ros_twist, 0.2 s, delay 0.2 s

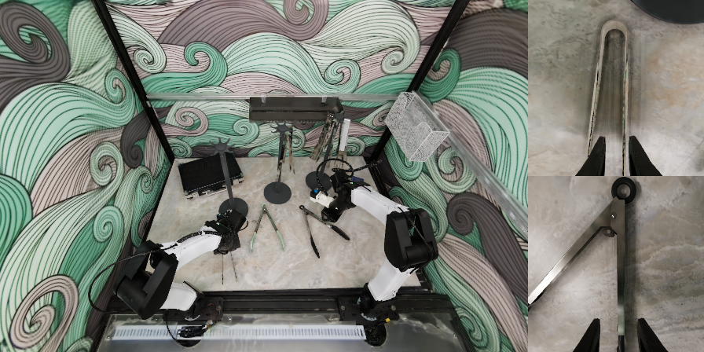R 336 -211 68, 14 19 -97, 77 -64 -2, 32. L 223 209 29, 27 8 -96, 29 -96 0, 21. Camera -130 60 887, 65 0 -76, 0 -100 0

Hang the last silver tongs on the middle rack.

right_twist: {linear: {x: 0.000, y: 0.000, z: 0.000}, angular: {x: 0.00, y: 0.00, z: 0.00}}
right_gripper: {position: 0.032}
left_twist: {linear: {x: -0.001, y: 0.000, z: -0.002}, angular: {x: 0.00, y: 0.00, z: 0.00}}
left_gripper: {position: 0.022}
